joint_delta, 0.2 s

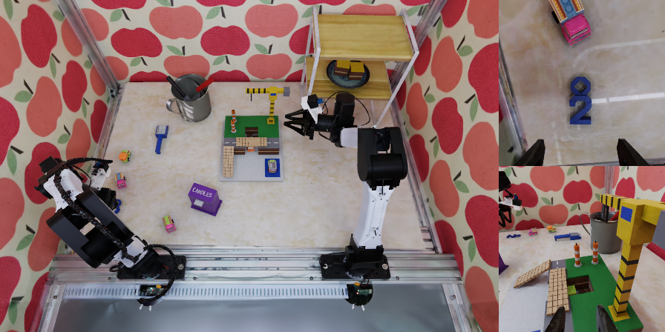R joints 2 122 68 31 -76 -20, 453 -123 148, 19 98 -10, 98 -19 -4, 28. L joints 47 80 51 -55 8 52, 182 466 81, 17 -2 -98, -11 -99 0, 64. Camera -177 -2 968, 48 1 -87, 0 -100 -1

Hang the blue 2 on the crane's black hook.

R501495512509496502501 L500500500500500500499
